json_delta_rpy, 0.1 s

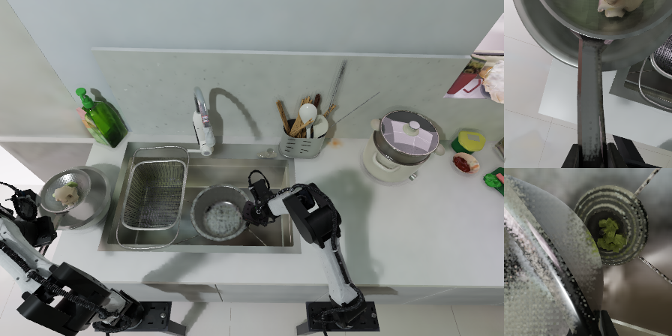R 354 -19 113, 10 47 -88, -21 -85 -48, 13. L 177 514 422, 28 5 -96, 30 -95 4, 22. Camera -91 -20 1217, 52 -2 -85, 0 -100 2

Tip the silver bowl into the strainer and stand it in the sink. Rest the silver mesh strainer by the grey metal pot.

{"right": {"position": {"x": 0.3, "y": 5.4, "z": -2.6}, "grip": 0.00}, "left": {"position": {"x": 2.6, "y": 1.2, "z": -2.7}, "rotation": {"roll": -0.4, "pitch": 1.7, "yaw": 0.0}, "grip": 0.00}}
